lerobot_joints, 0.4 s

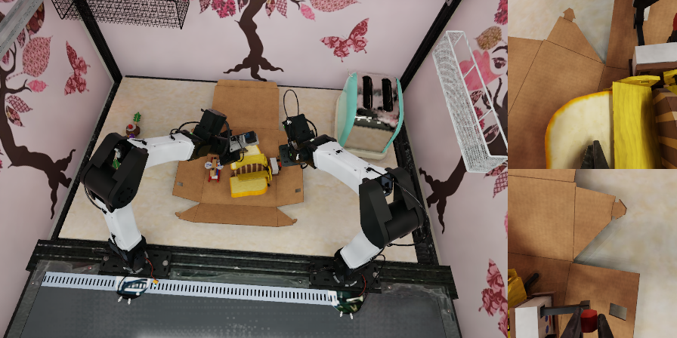R joints 28 92 60 -28 8 13, 350 -140 92, 49 12 -86, 24 -97 1, 14. L joints -30 105 62 -4 23 43, 364 14 80, 34 -65 -68, -94 -23 -25, 0. Camera -184 -35 915, 50 1 -87, 6 -100 2
{"right_j1.pos": 28.3, "right_j2.pos": 91.9, "right_j3.pos": 59.8, "right_j4.pos": -28.2, "right_j5.pos": 7.7, "right_j6.pos": 12.6, "right_grip.pos": 15, "left_j1.pos": -29.7, "left_j2.pos": 104.9, "left_j3.pos": 61.7, "left_j4.pos": -4.4, "left_j5.pos": 22.5, "left_j6.pos": 42.7, "left_grip.pos": 0}

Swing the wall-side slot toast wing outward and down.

{"right_j1.pos": 30.8, "right_j2.pos": 92.4, "right_j3.pos": 60.2, "right_j4.pos": -27.8, "right_j5.pos": 8.8, "right_j6.pos": 14.1, "right_grip.pos": 12, "left_j1.pos": -29.7, "left_j2.pos": 104.9, "left_j3.pos": 61.7, "left_j4.pos": -4.4, "left_j5.pos": 22.5, "left_j6.pos": 42.7, "left_grip.pos": 0}
